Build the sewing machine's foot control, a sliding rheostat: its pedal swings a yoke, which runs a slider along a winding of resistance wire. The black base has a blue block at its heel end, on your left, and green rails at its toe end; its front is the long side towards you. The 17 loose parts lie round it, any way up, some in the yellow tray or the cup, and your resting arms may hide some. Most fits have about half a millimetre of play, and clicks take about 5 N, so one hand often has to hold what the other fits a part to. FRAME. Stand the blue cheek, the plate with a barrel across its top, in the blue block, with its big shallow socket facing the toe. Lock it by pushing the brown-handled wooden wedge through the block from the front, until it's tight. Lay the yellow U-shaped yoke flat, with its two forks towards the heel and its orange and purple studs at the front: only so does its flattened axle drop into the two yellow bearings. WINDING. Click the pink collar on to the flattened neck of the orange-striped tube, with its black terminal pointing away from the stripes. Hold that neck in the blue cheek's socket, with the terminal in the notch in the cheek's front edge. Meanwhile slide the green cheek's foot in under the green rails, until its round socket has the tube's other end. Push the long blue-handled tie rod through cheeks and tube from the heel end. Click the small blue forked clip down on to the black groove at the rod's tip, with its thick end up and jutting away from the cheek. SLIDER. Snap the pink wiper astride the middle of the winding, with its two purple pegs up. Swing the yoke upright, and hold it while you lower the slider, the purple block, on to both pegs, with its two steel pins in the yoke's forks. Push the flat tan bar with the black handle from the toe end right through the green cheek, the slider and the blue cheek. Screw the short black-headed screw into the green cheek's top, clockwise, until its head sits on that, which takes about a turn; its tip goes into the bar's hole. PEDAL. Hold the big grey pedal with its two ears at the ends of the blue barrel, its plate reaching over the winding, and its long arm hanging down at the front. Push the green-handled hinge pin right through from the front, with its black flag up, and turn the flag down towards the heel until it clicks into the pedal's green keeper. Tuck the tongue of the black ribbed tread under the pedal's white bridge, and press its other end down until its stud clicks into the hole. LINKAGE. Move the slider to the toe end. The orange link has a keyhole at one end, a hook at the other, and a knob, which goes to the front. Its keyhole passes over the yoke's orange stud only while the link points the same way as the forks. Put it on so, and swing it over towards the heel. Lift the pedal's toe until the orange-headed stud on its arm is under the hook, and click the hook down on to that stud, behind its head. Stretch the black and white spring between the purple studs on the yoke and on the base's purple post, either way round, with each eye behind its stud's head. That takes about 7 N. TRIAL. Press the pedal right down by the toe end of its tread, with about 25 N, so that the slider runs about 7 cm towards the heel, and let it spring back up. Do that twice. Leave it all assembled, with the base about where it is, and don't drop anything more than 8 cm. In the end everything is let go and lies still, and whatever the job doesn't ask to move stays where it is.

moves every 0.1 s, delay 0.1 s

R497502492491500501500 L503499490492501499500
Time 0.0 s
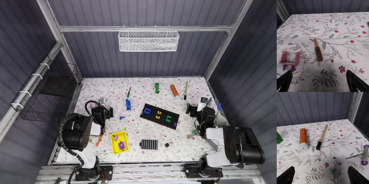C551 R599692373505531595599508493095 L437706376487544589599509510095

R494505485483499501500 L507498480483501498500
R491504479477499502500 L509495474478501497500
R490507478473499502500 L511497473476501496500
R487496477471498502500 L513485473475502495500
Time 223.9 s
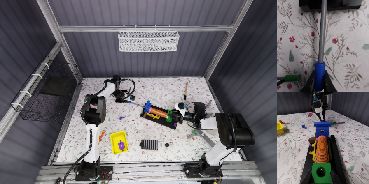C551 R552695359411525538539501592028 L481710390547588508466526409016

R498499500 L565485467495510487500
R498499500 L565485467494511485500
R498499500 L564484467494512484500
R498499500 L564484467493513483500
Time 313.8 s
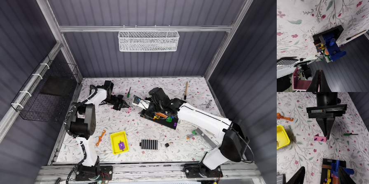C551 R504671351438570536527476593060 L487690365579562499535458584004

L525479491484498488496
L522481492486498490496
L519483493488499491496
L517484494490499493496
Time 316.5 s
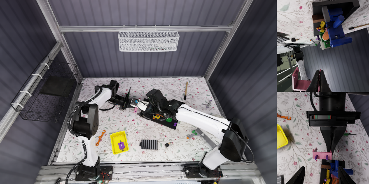C551 R501672350441570541528470591060 L498682360588546488527474593004

R496509513504506499500
R495509511503504500500
R494508510502503500500
R495506508
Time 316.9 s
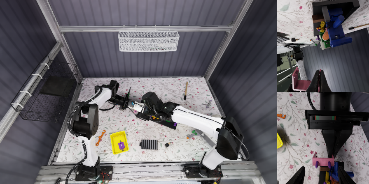C551 R499675352445571545529466589060 L498682360588546488527474593004

R495505507
R494503506501501502500
R494505506
R495504506
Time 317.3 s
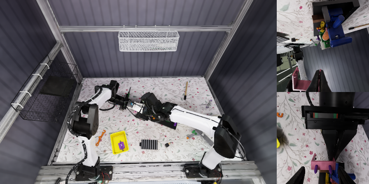C551 R498677353446571545529466589060 L498682360588546488527474593004

R496502505
R497500505
R498500504
R498500504
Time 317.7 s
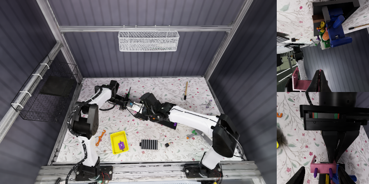C551 R498678354446571545529466589060 L498682360588546488527474593004

R499500504
R499501503
R500501502
R501501501
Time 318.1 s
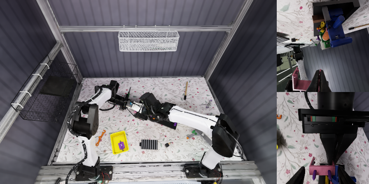C551 R497678354445570546530465589060 L498682360588546488527474593004

R501502500
R502503500
R502503500
R502503500
R501503499
R501503499
R501503499499500499460
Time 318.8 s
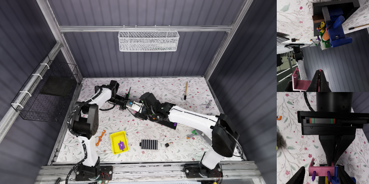C551 R497678354444569546531465589060 L498682360588547488527474593004

R501503499499500499460
R501502499499500499460
R501502499499500499460
R501502499499500499460
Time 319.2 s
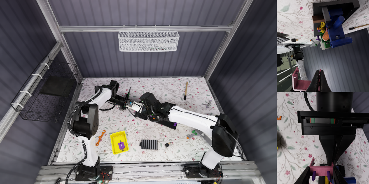C551 R497678354444569546531465589042 L498682360588547488527474593004

R501502499
R501502499
R501502499
R501502499
hold
R501502499
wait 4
L500499500500500500514
L500499500500500500511
L500499500500500500508
R498493502
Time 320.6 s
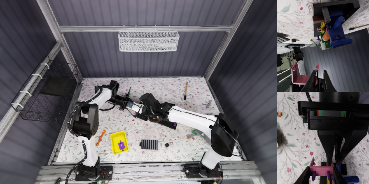C551 R498681353447572544530467590042 L498682360587547488527474593015

R496488504503500504490
R496488504503500504490
R496488504503500504490 L492495498499501500500
R496489503503500503490 L486492497
R496490503503500503490 L483490496498502500500
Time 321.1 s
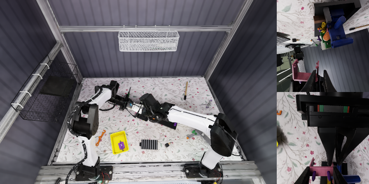C551 R498681353447573544530467590042 L497682359587547487528475593015

R498491502502500502490 L485492498
R499492502 L488494500
R499493501 L491496500499501499500
R499494500 L491495503
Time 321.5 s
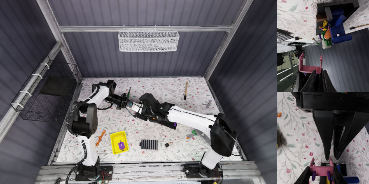C551 R497680354446571545530467589042 L493680359587547486529475593015

R499495500 L490495504500499499500
R500497500 L491494505
R501498500 L491495505501499499500
L493495505
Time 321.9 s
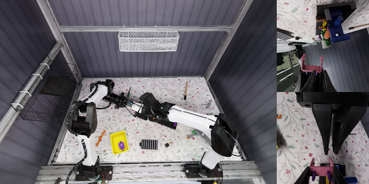C551 R497679354446571545530466589042 L491678360587547486528475593015

L495497503
L496498502
L497499502
L498499502
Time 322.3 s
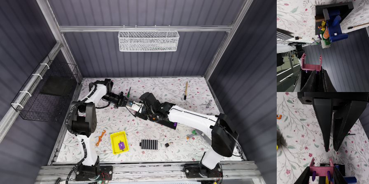C551 R497678354445570546531466589042 L490678360587547487528474592015

L498499502
L498499502
L498499502
L499499502
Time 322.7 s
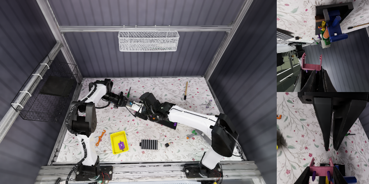C551 R497678354445570546531466589042 L490678361587547487528474593015

hold
hold
hold
hold
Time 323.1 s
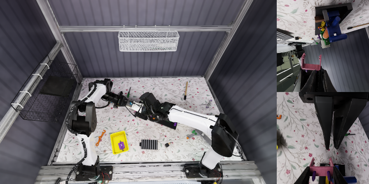C551 R497678354445570546531466589042 L489678361587547487528474593015

hold
R515505499494500494490 L492495499507501501500
R530507498489501489490 L485491499515503502500
R530506498489501490490 L484491499515503502500
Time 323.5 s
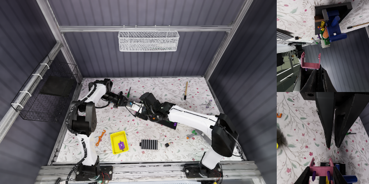C551 R498679354448573544530467590042 L489677361587547488528472592015

R536505499486502489490 L485488497519504504500
R539506498484501489490 L487488494521504505500
R538505498483501489490 L489489493521504506500
R541511501482502489490 L487492494521503506500
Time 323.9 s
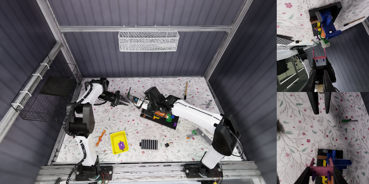C551 R510678357457581539531473591042 L485674361587548493530459586015

R542519500480502489490 L487494496522503507500
R543527500478502488490 L487496497522503507500
R542534502478502489490 L487495497523503508500
R539537503478502490490 L487494498523503508500
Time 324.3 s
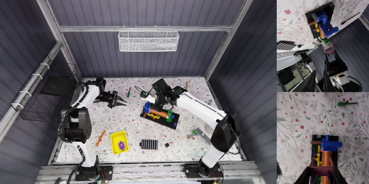C551 R523678362466589530536482592042 L482671360586551499533446577015

R537536504479502492490 L487494498522502508500
R527530502483501495490 L489496499519502507500
R519535499486501496490 L487496498521502509500
R512541496489501497490 L485494498525503510500
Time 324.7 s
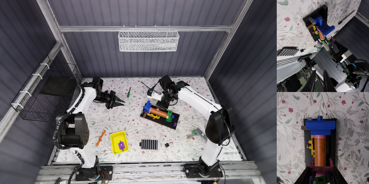C551 R536685367474595519541492591042 L479669358584554506537435566015

R505536494490500498490 L483492496528503512500
R502531492491499499490 L482489496531504513500
R499522493493499500490 L483490496531505514500
R499518493494499500490 L483492496530506515500
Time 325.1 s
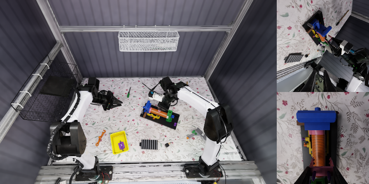C551 R537690367476596516541495591042 L475666356580558515544425550015

R500518492493499500490 L483493495529508516500
R500518492493499499490 L484493495528509518500
R501516493494499499490 L485493493527511519500
R501512494495499499490 L485494491525511519500
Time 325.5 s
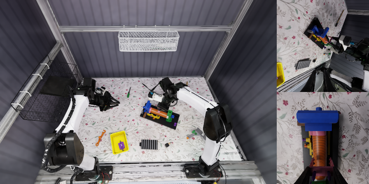C551 R537692366476596514541497591042 L472662354575561524556421526015

R501505496 L486495488523513520500
R501501498 L487494487522514520500
L489493486521516521500
L490490487520517521500
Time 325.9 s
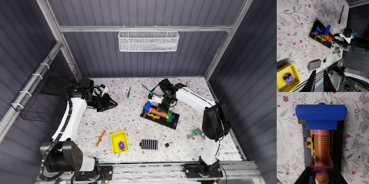C551 R537695365476596511540500592042 L469660350569567526569427504015

L491488488520518522500
L492488487518519522500
L494489485517520521500
L495490485515521521500
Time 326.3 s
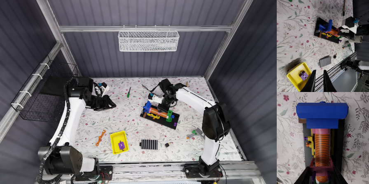C551 R537695365476597510540501592042 L467657346562574525578440481015

L496490485515521521500
L497490486515520521500
L499491487516518520500
L501492488516517520500
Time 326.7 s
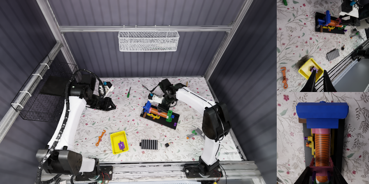C551 R537695365476597510540501592042 L468654341555581521580456459015

L509489487520513519500
L516487488523509518500
L523488488524503514500
L526492491522497509500
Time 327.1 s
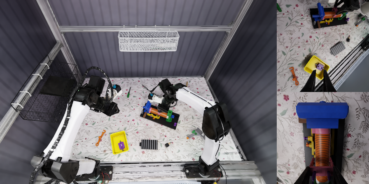C551 R537695365476597510540501592042 L475652334546586523575476439015

L528496496521491506500
L518496507517489503500
L515495507515491501500
L513494507514493500500
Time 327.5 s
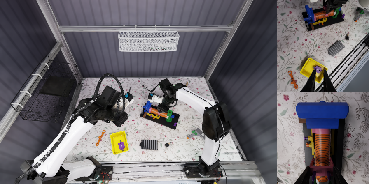C551 R538695365476597510540501592042 L485652326542585531573489432015

L516496500513497500500
L516495498511498499500
L511494502511497498500
L509494504510496498500
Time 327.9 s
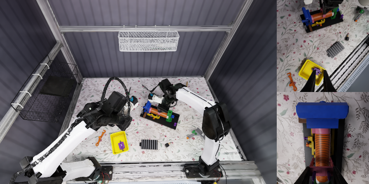C551 R538695365476597510540501592042 L490653322541585534571494430015

L508494505510496497500
L506493507509496497500
L506493507509496497500
L506493507509497497500
